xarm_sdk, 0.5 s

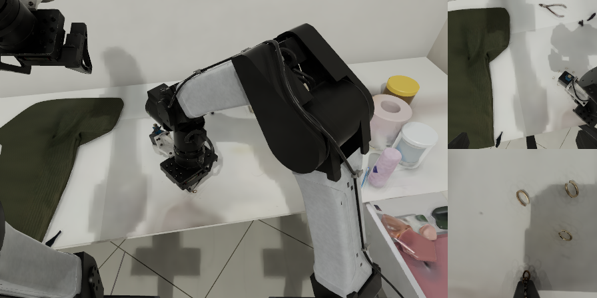R 266 61 13, 0 8 -100, 71 -70 -6, 4. L 279 243 305, 48 -1 -88, -1 -100 0, 94. Camera -130 -22 560, 68 1 -73, 1 -100 -1
right.set_servo_cartesian([266.1, 60.7, 13.5, -176.7, -3.3, 45.4])
right.set_gripper_position(38)
left.set_servo_cartesian([278.9, 242.6, 305.4, 180.0, -28.5, -0.7])
left.set_gripper_position(848)

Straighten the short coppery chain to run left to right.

right.set_servo_cartesian([269.2, 57.6, 6.5, -177.2, -6.3, 58.4])
right.set_gripper_position(22)
left.set_servo_cartesian([278.8, 242.5, 305.5, 179.9, -28.6, -0.7])
left.set_gripper_position(850)
